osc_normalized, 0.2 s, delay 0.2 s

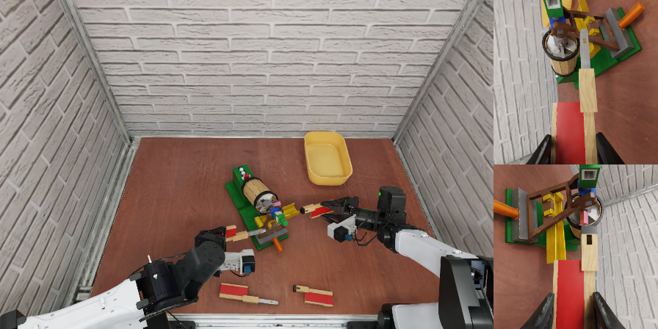R 309 -168 151, 44 84 -32, 48 9 88, 39. L 200 133 195, 82 -31 -49, -50 4 -87, 40. Camera -131 70 901, 63 0 -77, 0 -100 0

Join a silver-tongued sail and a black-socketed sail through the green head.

[0.000, 0.000, 0.000, 0.000, 0.000, 0.000, 0.27, 0.002, 0.002, 0.000, 0.006, 0.002, 0.005, 0.27]
